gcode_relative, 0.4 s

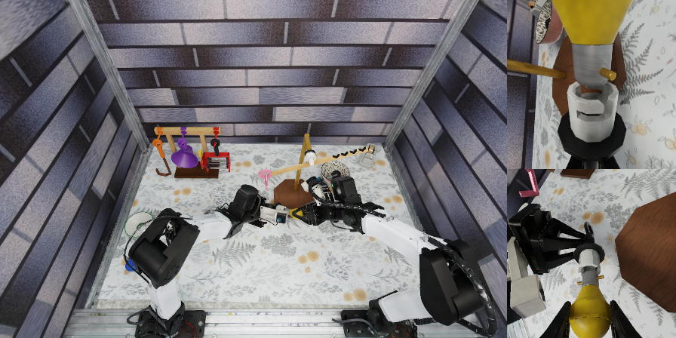R 310 -93 127, 31 73 -61, 56 -65 -51, 38. L 358 -4 78, 52 -64 -57, -69 8 -72, 13. Camera -120 59 893, 63 0 -78, 0 -100 0

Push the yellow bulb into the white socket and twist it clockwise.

T1 G91 G1 X5.5 Y7.8 Z-2.9 A-0.4 B0.4 C-0.1 S0.0
T2 G91 G1 X0.0 Y0.0 Z0.0 A0.0 B0.0 C0.0 S0.0
